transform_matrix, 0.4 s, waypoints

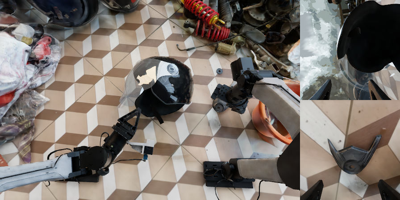R 277 -304 61, 2 -1 -100, -51 -86 0, 89. L 185 56 205, 84 -53 -4, 4 14 -99, 61. Camera 57 0 731, 32 2 -95, 3 -100 -2
right matrix: 0.861 -0.507 0.023 0.277 -0.507 -0.862 -0.014 -0.304 0.027 0.000 -1.000 0.061; gripper: 0.089
left matrix: -0.534 0.038 0.845 0.185 -0.834 0.138 -0.534 0.056 -0.137 -0.990 -0.042 0.205; gripper: 0.061

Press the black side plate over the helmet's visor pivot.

right matrix: 0.862 -0.507 0.016 0.278 -0.507 -0.862 -0.015 -0.304 0.022 0.005 -1.000 0.061; gripper: 0.088
left matrix: -0.650 0.210 0.730 0.196 -0.715 0.156 -0.681 0.027 -0.257 -0.965 0.049 0.218; gripper: 0.060
